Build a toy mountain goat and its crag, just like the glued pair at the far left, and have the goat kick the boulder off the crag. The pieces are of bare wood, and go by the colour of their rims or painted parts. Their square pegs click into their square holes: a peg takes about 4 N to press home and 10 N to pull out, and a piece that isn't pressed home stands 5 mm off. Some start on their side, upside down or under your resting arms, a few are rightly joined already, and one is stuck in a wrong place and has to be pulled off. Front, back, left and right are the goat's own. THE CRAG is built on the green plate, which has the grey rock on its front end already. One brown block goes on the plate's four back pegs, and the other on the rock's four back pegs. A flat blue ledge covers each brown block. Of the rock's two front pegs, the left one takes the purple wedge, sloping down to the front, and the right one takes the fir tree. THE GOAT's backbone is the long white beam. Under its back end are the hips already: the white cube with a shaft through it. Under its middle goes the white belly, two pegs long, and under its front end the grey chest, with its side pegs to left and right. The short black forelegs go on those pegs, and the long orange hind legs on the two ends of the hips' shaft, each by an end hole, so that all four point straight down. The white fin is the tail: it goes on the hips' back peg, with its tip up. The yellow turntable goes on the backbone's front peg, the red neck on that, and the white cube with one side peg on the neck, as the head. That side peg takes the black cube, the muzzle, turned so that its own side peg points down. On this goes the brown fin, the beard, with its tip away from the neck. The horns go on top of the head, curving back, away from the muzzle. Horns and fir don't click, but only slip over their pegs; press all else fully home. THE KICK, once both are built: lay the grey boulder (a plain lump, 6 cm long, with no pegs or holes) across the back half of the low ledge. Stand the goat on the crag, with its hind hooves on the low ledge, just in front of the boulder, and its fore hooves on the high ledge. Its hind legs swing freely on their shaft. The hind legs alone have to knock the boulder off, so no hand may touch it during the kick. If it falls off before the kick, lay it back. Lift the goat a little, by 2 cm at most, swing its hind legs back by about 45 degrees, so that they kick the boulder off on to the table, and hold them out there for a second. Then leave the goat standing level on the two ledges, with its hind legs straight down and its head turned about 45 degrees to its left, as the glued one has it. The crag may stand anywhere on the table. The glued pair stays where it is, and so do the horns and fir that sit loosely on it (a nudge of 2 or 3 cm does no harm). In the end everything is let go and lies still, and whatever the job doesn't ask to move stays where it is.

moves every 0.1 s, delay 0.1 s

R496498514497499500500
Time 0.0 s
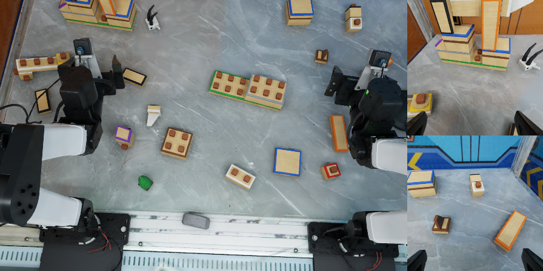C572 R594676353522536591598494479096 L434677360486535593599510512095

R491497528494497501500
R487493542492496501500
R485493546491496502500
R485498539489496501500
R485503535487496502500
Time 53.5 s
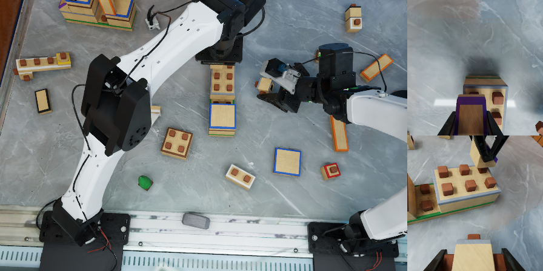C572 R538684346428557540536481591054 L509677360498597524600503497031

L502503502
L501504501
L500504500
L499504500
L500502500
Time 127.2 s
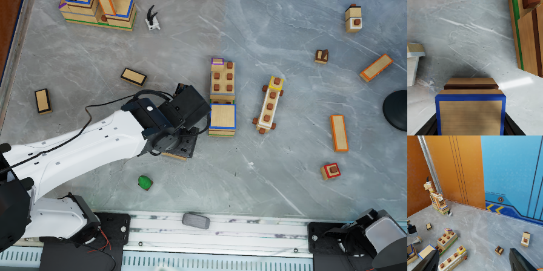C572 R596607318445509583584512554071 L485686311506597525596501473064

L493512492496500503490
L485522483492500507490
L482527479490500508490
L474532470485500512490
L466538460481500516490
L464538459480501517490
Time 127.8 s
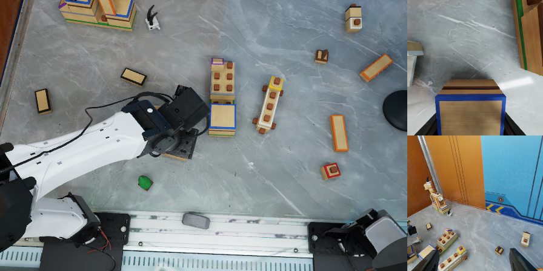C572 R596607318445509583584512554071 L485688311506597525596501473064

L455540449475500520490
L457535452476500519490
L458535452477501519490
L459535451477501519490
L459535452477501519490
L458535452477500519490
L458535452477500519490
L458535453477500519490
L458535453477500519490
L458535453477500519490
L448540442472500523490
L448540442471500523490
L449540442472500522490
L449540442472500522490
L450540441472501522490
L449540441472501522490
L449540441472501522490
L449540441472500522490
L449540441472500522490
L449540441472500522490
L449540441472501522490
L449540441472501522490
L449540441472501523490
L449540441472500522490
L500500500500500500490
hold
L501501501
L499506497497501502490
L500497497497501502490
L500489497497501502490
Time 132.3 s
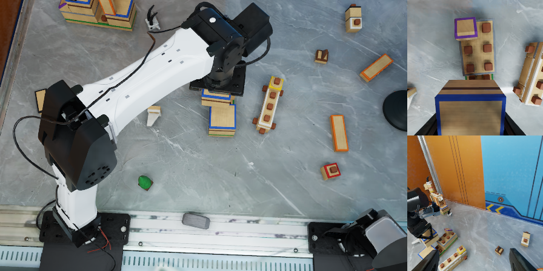C572 R596607318445509583584512554071 L511666338503597523599500488064

L506502520500493502490
L504501517501494502490
L500499513501495502490
L498500510502496501490
L496501507502497501490
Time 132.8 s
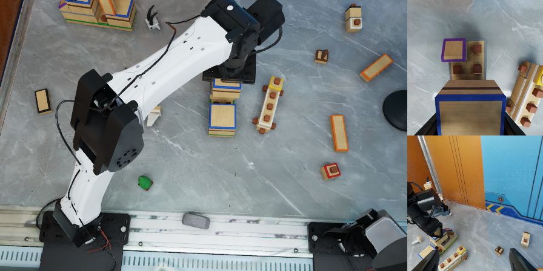C572 R596607318445509583584512554071 L515669344501598521600501493064

L496503506502498501490
L496506506502498502490
L496507506502498501490
L497507508502498501490
L497506507502498501490
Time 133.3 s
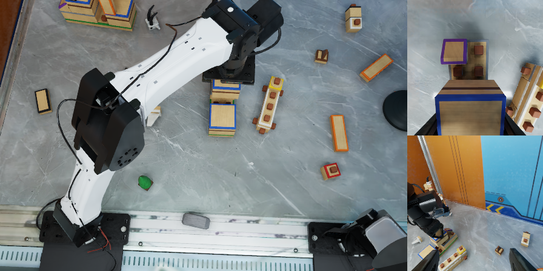C572 R596607318445509583584512554071 L514672344500598521600501494064

L498502507502498501490
L497501506
L497501505
L497500505
L497500505
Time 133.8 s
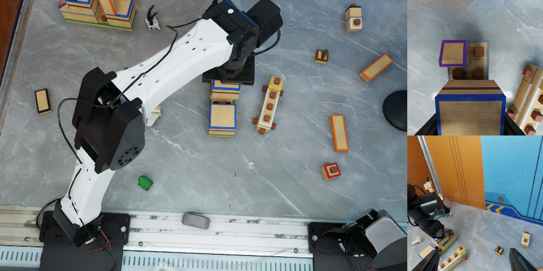C572 R596607318445509583584512554071 L514672344500598521600501494064

L497499505
L498499504
L499498503
L501497502
L501497501
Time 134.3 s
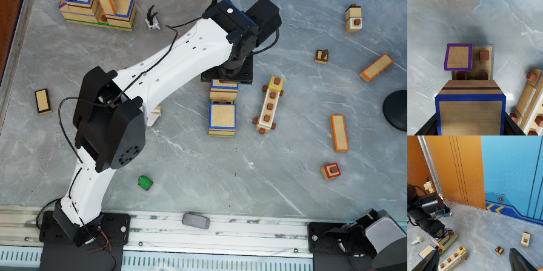C572 R596607318445509583584512554071 L513673345498598522600503496064

L502497500
L501498500
hold
hold
hold
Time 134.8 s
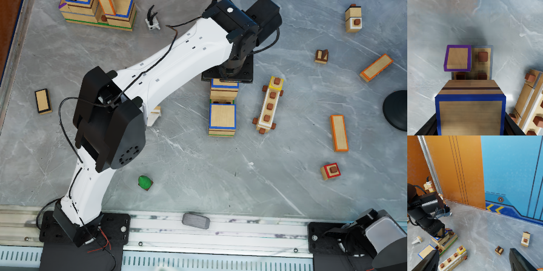C572 R596607318445509583584512554071 L514672346498597523600502496064

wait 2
L500500503501500499490
L500500507503500498490
L499501510503500498490
L499501510504500498490
L497503507
L498504503
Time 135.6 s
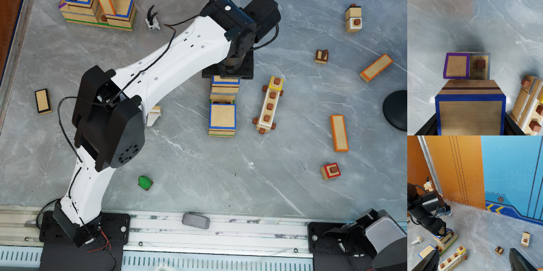C572 R596607318445509583584512554071 L514672349501597525600500497064

L498504501
L498504501
L498505500
L497505499
L497503499
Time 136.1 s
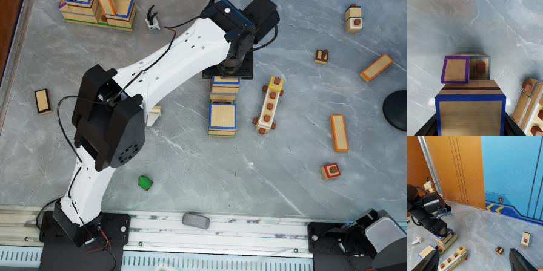C572 R596607318445509583584512554071 L514674349501597526600500497064

L497504499
L497504499
L497504499
L497504499
L497503499
L497504499
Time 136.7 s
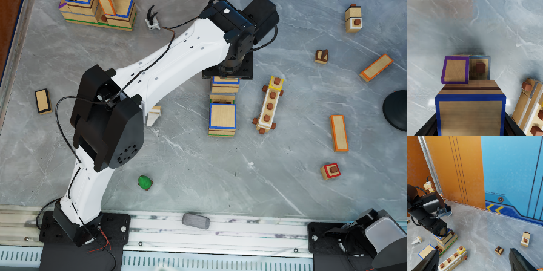C572 R596607318445509583584512554071 L514674349502596527600499497064

L497504499
L498504499
L498504499
L498504499
L498503499
L498503499
L499497499
L501490500500500499490
L498490500500500500490
L496491501499500501490
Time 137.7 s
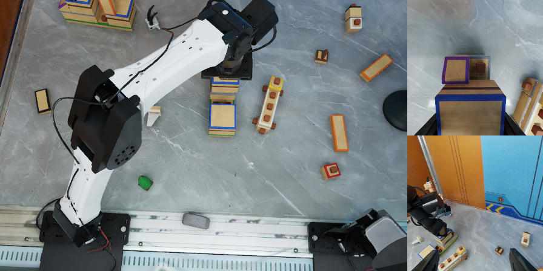C572 R596607318445509583584512554071 L514674349501596527600500496064

L498493501
L501494501
L503494501
L504494501
L504494501
L503494501
L503494501
L504494501
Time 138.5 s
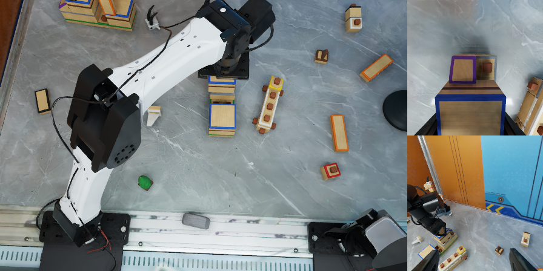C572 R596607318445509583584512554071 L512674349500597526600501496064

L504494501
L503494501
L503495501
L503497500
L502498500
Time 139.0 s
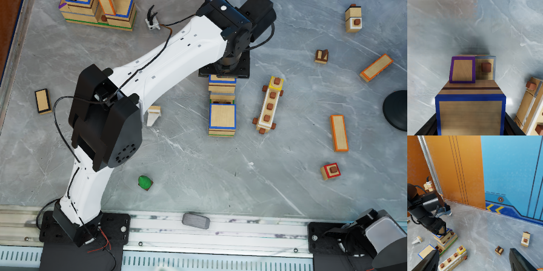C572 R596607318445509583584512554071 L512673349500597526600501496064

L502498500
L502498500
L502498500
L501498500
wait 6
L504499499
L506499497
L505500498
L504501498
L502503500
L500505502
L499506501
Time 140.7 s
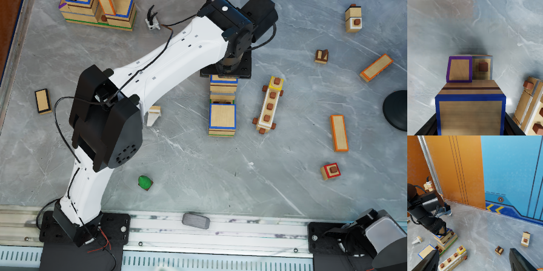C572 R596607318445509583584512554071 L513672349501596526600500496064

L499508500
L500508499
L500508499
L499506499
L499506499
L499506499
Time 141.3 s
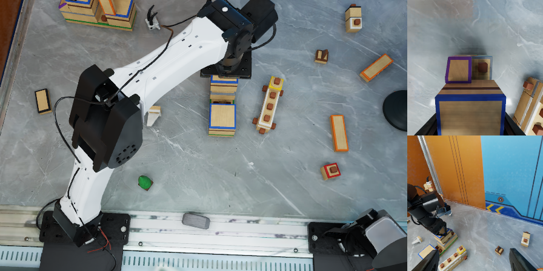C572 R596607318445509583584512554071 L513673349501596526600500496064

L499504499
L499502499
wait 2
L499499500
L499498501
L499500499499500501490
L498503498498501501490
L499503498
L498503498
L499502497
L499502497
L499502497
L499503497
L499503497
L499502497
L499502497
L499502498
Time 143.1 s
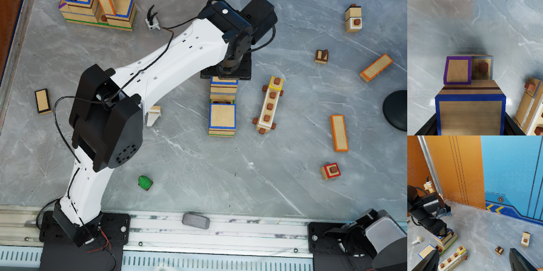C572 R596607318445509583584512554071 L513674349501597526600500496064

L500502498
L500502498
L500502498
L500502498
L500502499
L500502499
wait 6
L496512494496500503490
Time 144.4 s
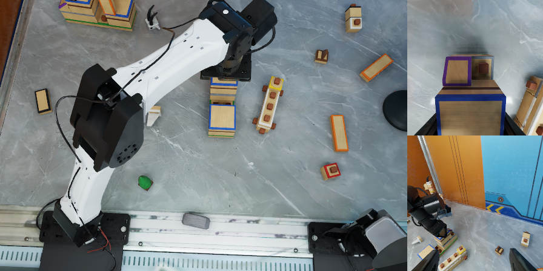C572 R596607318445509583584512554071 L513675349501597525600501495064

L493525488493500505490
L489538481489500508490
L488540481488500508490
L481551473484500512490
L476562465479500515490
L476561466479500515490
L476559467480500514490
L473566461476500516490
L473566461476500516490
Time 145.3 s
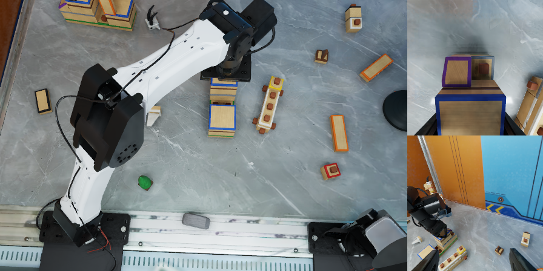C572 R596607318445509583584512554071 L513676349501597525600501495064

L473564461476500516490
L474562461477500516490
L474562461477500516490
L474562461477500516490
L473562462477500516490
L473562462477500516490
L473562462477500516490
L473562462477500516490
L473562462477500516490
L473562462477500516490
L473562462477500516490
L473562462477500516490
L500500500500500500490
hold
L498505498
L498505498
L498505497498500501518
L498505497498500501518
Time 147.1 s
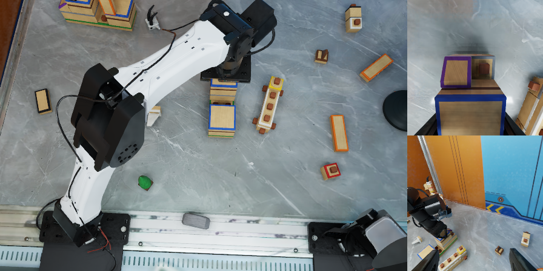C572 R596607318445509583584512554071 L513676348500597524600501495064

L498505497499500501517
L500502501
L501500503
L501498504
L501498504
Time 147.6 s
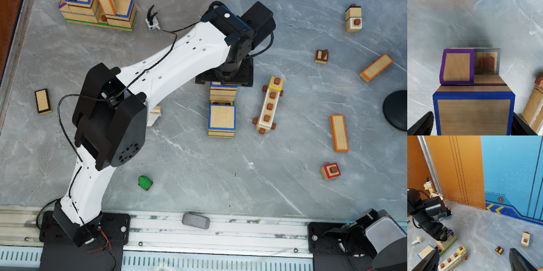C572 R596607318445509583584512554071 L513679346499598520600502495081

L501497504
L501496504
L501496503
L500497502
L500497501
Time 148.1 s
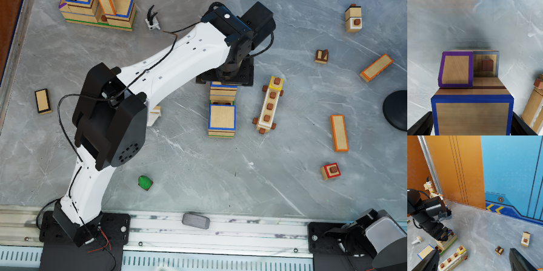C572 R596607318445509583584512554071 L513679347499598522600502495081

L500497501
L500497500
L500497500
L500497500
L500497500
L500497500
L500498500
L500498500
L500498500
R493507505496496500500 L500493499
R485514511491492499500 L500488497
R477523517486488498500 L500483496
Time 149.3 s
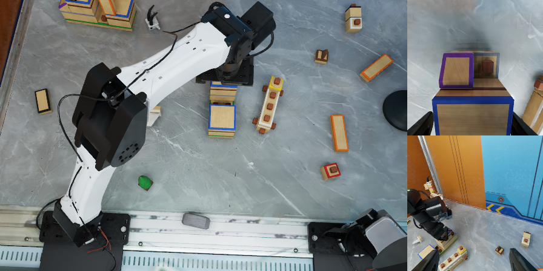C572 R594609320442510581581514556071 L513679347499598522600502495081

R474527519483488496500 L501478496
R482521514487492496500 L502479497
R482521513487493494500 L501478496
R479522515486493493500 L500477495
R480520514488493493500 L500479495
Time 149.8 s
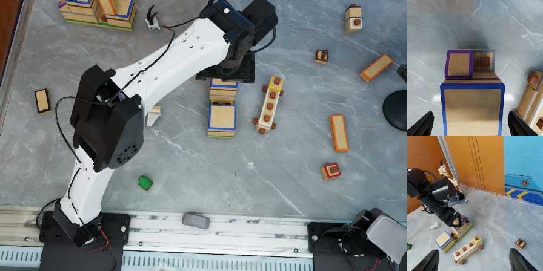C572 R583618326429526566571524567071 L513673346499597522600502494081

R478522514488493493475 L495476496
R477523515488494491475 L490474497500498499500
R477521515489494491486 L487474498
R473522514490493490500 L483475502501496498500
R474522514490494490500 L476479505501495498500
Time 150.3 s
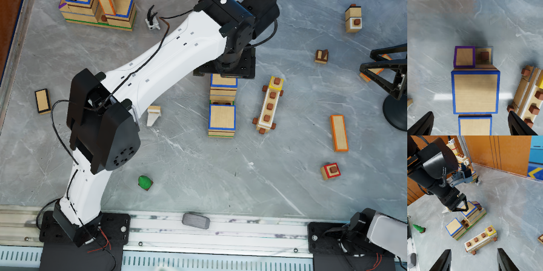C572 R571627330423541549562531572046 L511664345500597523600501495081

R471523513490494489500 L472483507501495497500
R469523512492495488500 L470488506500495497500
R469522511493495488500 L472492504500496498500
R468522511494496488500 L475494504500497497500
R480516511496499491500 L485497503500499497500
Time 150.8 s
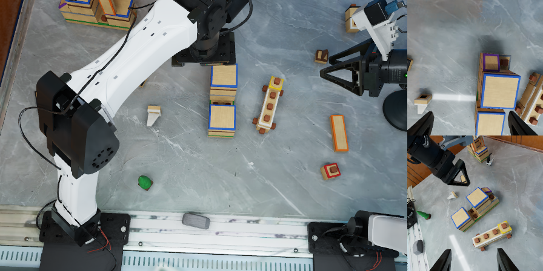C572 R555637332423555531556535575046 L499658348500597525600499503081

R479515510498499491500 L485496504501499496500
R476514508499498490500 L483495505501498496500
R468518507498497489500 L479495504501498496500
R475514507499498491500 L484495505501498496500
R477513507500499491500 L484496503502499496500
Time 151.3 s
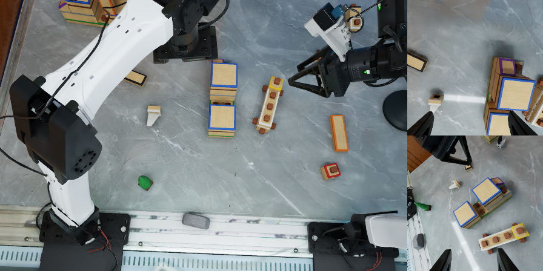C572 R542644330427566520552535578046 L490656350501596527600497508081

R475512506501499491500 L484497503502499496500
R467514504501498490500 L479497502502498496500
R474511505502499492500 L485496504502498496500
R475510505503500493500 L485496503503498495500
R473510503504500493500 L484497502503498495500
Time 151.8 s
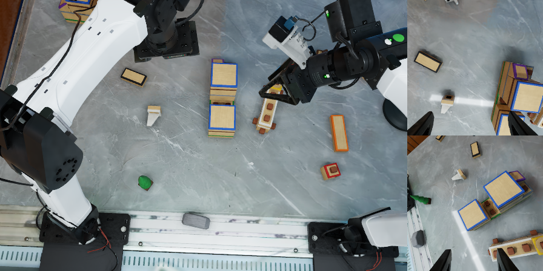C572 R531650328433573513551532580046 L482654350502595530599494512081

R466513500503499492500 L479498501502498495500
R473511501503499493500 L485497503502499496500
R474510502504500493500 L485497502503499496500
R472508501505500494500 L485500500503499496500
R465510498506499493500 L479500498503498496500
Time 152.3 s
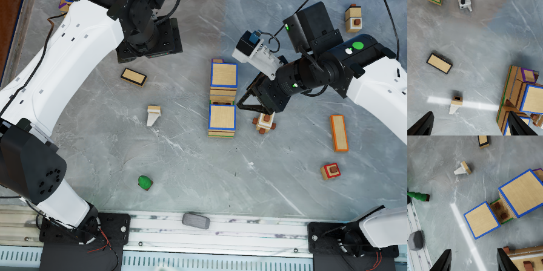C572 R520656324440579509550528582046 L473653349503595532598491516081

R472507499505500495500 L485498501503498496500
R473507499506501495500 L486497502504498496500
R472507497507501496500 L485499501503499496500
R466509493507500495500 L479501498503498496500
R471507496506500497500 L484500500503498497500
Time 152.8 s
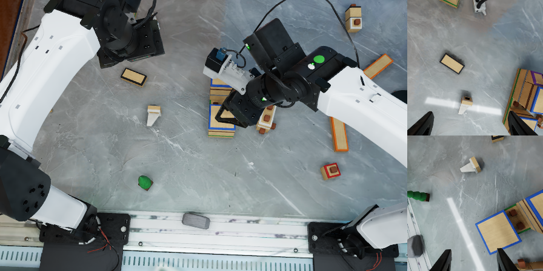C572 R508661317446584507546522586046 L463652348503594535597489522081

R472506496507501497500 L486500499504499497500
R471505494508502498500 L486501498504499497500
R466506489509501497500 L480502496504498497500
R471504492507500499500 L485501499504498497500
R473505493508501499500 L487500499505499497500
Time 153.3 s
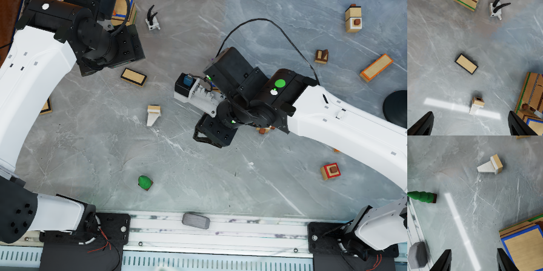C572 R497666307451587507542516589046 L454652345502592538596487526081

R472504492508502499500 L486502498505499497500
R468505486509501499500 L481504495504498497500
R472503488508501500500 L486502498504498497500
R474503488508502501500 L489502499505499497500
R473502487508502502500 L489503499505499497500
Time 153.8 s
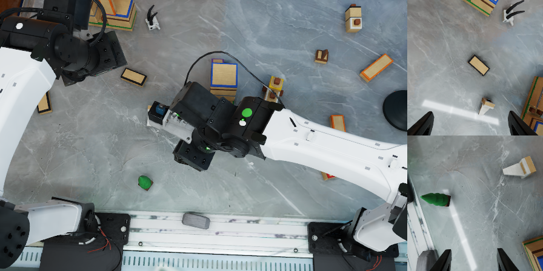C572 R488669298454588510539511591046 L447652341501591542594484530081

R470505482509502501500 L485505496505498497500
R474504486507501501500 L489502499504499498500
R476503488507502502500 L492502500504500498500
R478499492508503504500 L495503502504500498500
R478499493508503504500 L494505500503500498500
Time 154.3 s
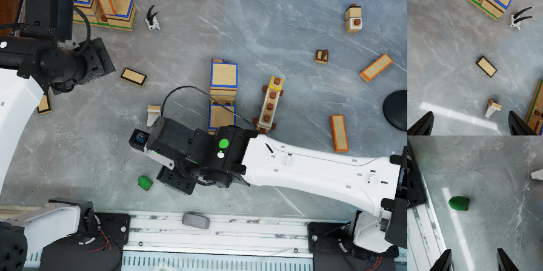C572 R481672289456589513538505592046 L441653338500589545593483534081

R479500492507502504500 L494503501503500498500
R482501494506502503500 L496501503503501498500
R484501500505503503500 L497502503503501498500
R485500503505503503500 L498503503503501498500
R484501504505503503500 L498503502503501498500
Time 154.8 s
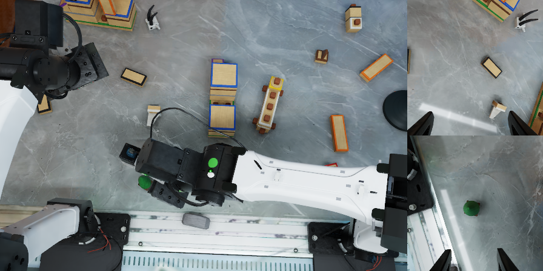C572 R478674284456588515537502593046 L438654336499588547592482535081

R484500503505502504500 L498502503503501498500
R484500502505502504500 L498502503503500498500
R484500502504502504500 L498502503503500498500
R486499503504502504500 L499502504502501498500
R488498505504502503500 L501502505502501498500
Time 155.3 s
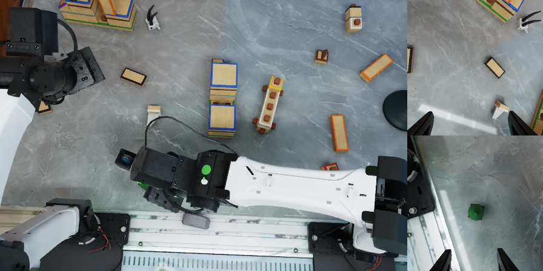C572 R476677282456588516536501593046 L436654335499588548591481536081

R489496506504502504500 L502501506502502498500
R489495506504502504500 L503501506502502498500
R489496506504502504500 L503501506
R490496506504502503500 L502501506
R491496505503502503500 L502501505
